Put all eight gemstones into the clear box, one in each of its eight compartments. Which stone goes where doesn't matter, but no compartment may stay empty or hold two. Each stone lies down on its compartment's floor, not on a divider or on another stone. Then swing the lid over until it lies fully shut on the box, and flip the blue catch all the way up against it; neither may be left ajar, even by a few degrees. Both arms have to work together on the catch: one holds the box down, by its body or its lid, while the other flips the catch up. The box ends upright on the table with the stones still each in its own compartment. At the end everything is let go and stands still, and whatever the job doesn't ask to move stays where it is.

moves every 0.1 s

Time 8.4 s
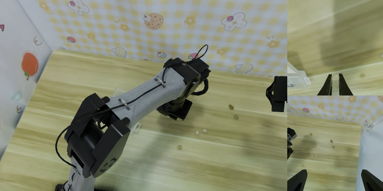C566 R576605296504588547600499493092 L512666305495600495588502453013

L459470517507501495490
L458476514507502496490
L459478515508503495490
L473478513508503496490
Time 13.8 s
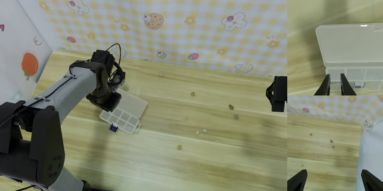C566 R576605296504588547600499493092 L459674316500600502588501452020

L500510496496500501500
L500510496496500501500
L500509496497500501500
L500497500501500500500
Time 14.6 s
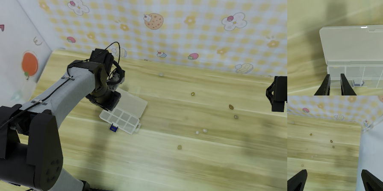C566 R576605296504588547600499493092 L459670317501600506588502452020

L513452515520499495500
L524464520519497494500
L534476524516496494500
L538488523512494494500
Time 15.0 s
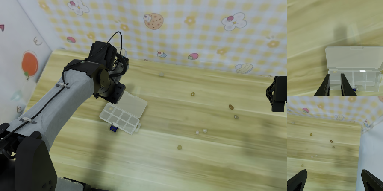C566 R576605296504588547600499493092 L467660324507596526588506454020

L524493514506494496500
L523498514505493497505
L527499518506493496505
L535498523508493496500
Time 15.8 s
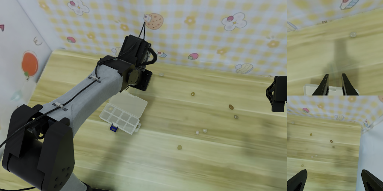C566 R576605296504588547600499493092 L490659339514589544593504462025

L533498525509491496506
L533498524509490496500
L533500524509490496500
L533502524510490495500
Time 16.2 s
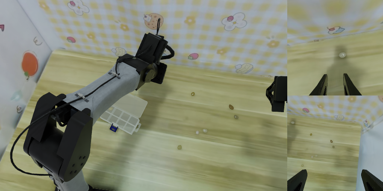C566 R576605296504588547600499493092 L503660347517583554595501468029

L529503523509491496500
L520513516506492498500
L514521513504494499500
L506529507502495500500
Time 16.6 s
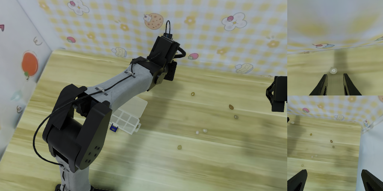C566 R576605296504588547600499493092 L511664353518578560596499473029

L501531502501496501500
L498526498500497502500
L495528493498498503500
L494530493497498504500
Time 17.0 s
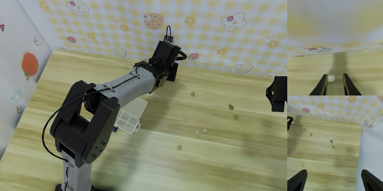C566 R576605296504588547600499493092 L512668355518576562597498474029

L493531492497498504500
L493529493497498504500
L492526493497498503500
L491522494498497503500
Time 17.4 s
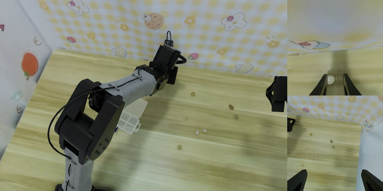C566 R576605296504588547600499493092 L512673355518576562597499474029

L490521495498497503500
L489521495498497503500
L489521495498497503500
L490519494497497503500
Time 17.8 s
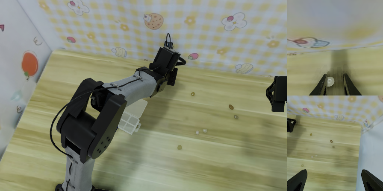C566 R576605296504588547600499493092 L513675355518576562597498474029

L490516494497497503500
L490514495498497503500
L490513495498498503500
L490513495498498503500
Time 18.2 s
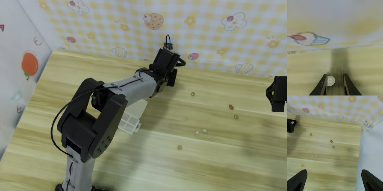C566 R576605296504588547600499493092 L512677355517577562597499475029

L492511496498498503500
L494508497499498502500
L495507497
L497505498
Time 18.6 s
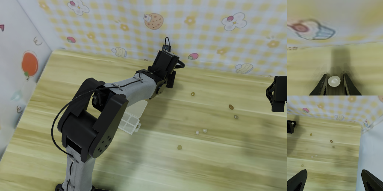C566 R576605296504588547600499493092 L510679354515577562597501476029

L499503499
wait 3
L499493499
L499485498
L498488497
L499490498
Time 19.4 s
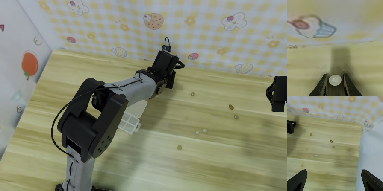C566 R576605296504588547600499493092 L510679353514578561597501477029

L499491498
L498495497
L499498498
L499501498
L499502498
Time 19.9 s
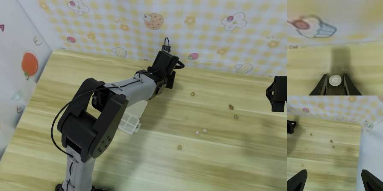C566 R576605296504588547600499493092 L510679354514577562597500477029

L499501497
L499501497
L499501497
L499501497
L499501497
L499501497
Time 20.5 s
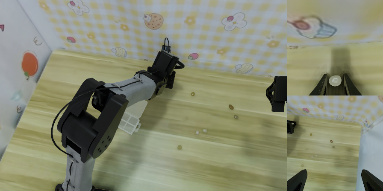C566 R576605296504588547600499493092 L510679354514577562597500477029

L499501497
L499501497
L499501497
L499501498
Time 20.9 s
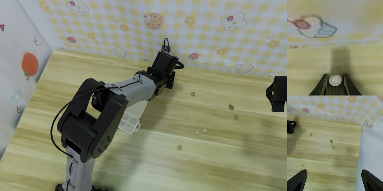C566 R576605296504588547600499493092 L510679354515577562597500477029

L499501498
L499501498
hold
hold
hold
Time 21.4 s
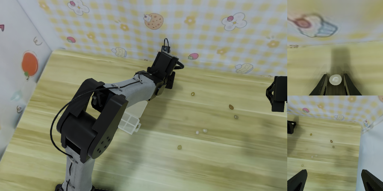C566 R576605296504588547600499493092 L510679353515577562597500477029

L500500500499501500480
L500500500499501500480
L501500500500501500490
L501500501500501500491
L501500500500501500491
L501484500
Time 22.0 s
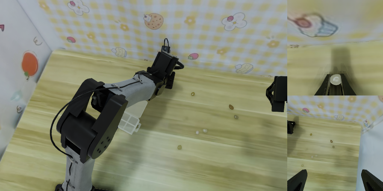C566 R576605296504588547600499493092 L509679353514577562597501477019

L501469500
L500448501
L503427507505500496490
L509429515509500493490
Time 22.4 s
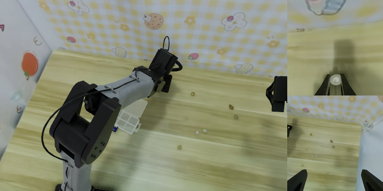C566 R576605296504588547600499493092 L505676346508585551597506475019

L515434523514499490490
L502448512508501493490
L488459498501502497490
L482458494500503497490
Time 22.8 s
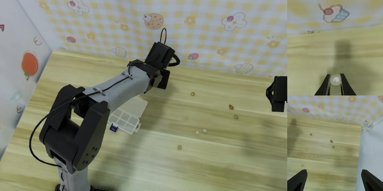C566 R576605296504588547600499493092 L501669345508587548597505475019

L480460492501504497490
L478467487499505498490
L477474485497506499490
L477476485497506499490
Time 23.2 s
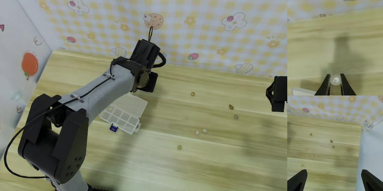C566 R576605296504588547600499493092 L490666337507592538596505471019

L477476485498506499490
L477476485498506499490
L476477486498507499490
L476478486498507499490
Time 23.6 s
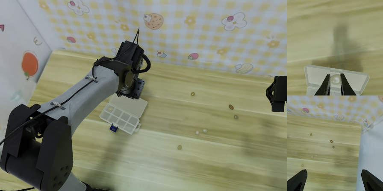C566 R576605296504588547600499493092 L479665327505597526594505466019

L476479486498507499490
L476480486498507500490
L475481486498507500490
L475482487499507500490
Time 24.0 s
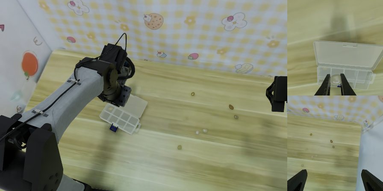C566 R576605296504588547600499493092 L468664317502599512592503461019

L474485487498507501490
L475487488498507501490
L478489491499507501490
L485496497502506500490
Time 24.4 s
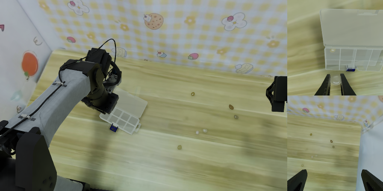C566 R576605296504588547600499493092 L458665310500600501590501457019

L492500502505504499490
L495502504506503499490
L499496511508502498490
L501495514509501498490
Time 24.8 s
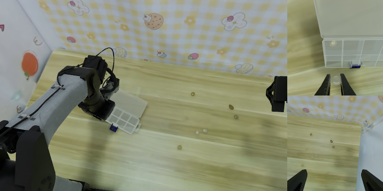C566 R576605296504588547600499493092 L455669306499600497589500454019

L503495516509500498490
L503496515508500498490
L504497515508500498490
L504498515508500498490
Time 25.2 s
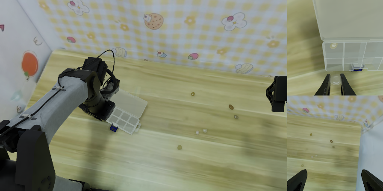C566 R576605296504588547600499493092 L455671306499600499588500453019

L504499514507500498490
L504498515507499498490
L504496515507499499490
L503495514507499499490
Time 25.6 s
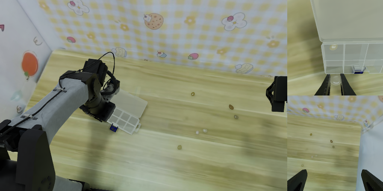C566 R576605296504588547600499493092 L455672306500600500588500453019

L503494514506499499490
L503494515506499499490
L504493515507499499490
L504493515507499499490
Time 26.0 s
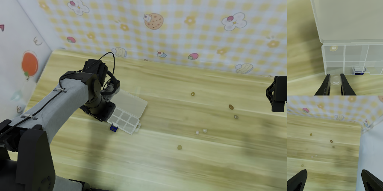C566 R576605296504588547600499493092 L455672307500600501588501453019

L503493513505499499490
L502493510504499499490
L502493509504500499490
L502494509504500499490
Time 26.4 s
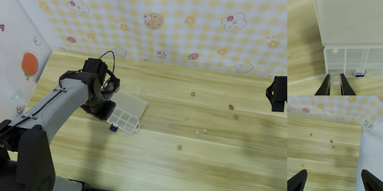C566 R576605296504588547600499493092 L455672308500600503588501453019

L502495506
L501496504
L501497502
L501497501
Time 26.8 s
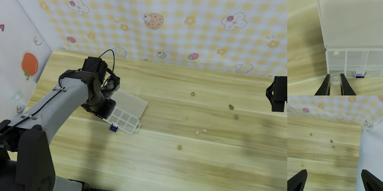C566 R576605296504588547600499493092 L456671309500600505588502453019

L501498501
L500498501
hold
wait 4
R490511497497502501494 L500503499498500500490
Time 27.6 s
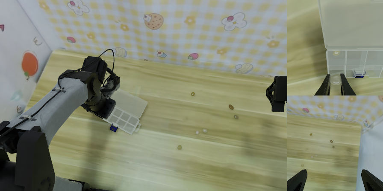C566 R576605296504588547600499493091 L456671310501600505588502453019

R480522494495504502494 L500506498497500501490
R482521494495505502500 L500506498497500501490
R483520492496508501492 L500510496496500501490
R480522491496510501492 L499512495495500501490
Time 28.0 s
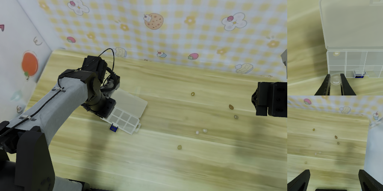C566 R568613295502591541600501492081 L456671310501600506589502453019

R477525489495510501500 L499514495494500501490
R478527489495511502492 L499516494493500501490
R478528490495512501492 L499516494493500501490
R478527490495512501500 L499515494493500501490
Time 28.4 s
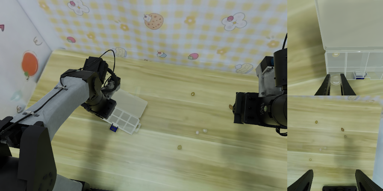C566 R559623291502595533599502487072 L456673309501600503588501453019

R478527490495513501492 L499512495494500501514
R478528490495513502492 L500510496495500501506
R478528490495513502500 L500509496496500501500
R477529490495512502493 L500504497498500501491
